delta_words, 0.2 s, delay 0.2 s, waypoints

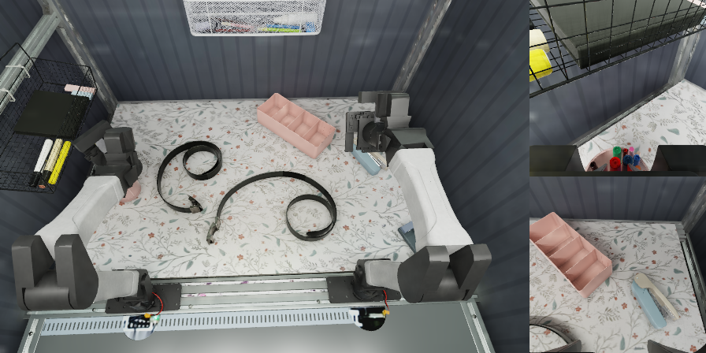R 266 639 506, -2 67 74, 100 -1 4, 73. L -459 700 481, -77 37 52, 57 2 82, 22. Camera 860, 0 85 53, 100 0 0

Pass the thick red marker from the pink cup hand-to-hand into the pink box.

R right 0 L left 2 up 3 away 1 tipaway 1 open 1
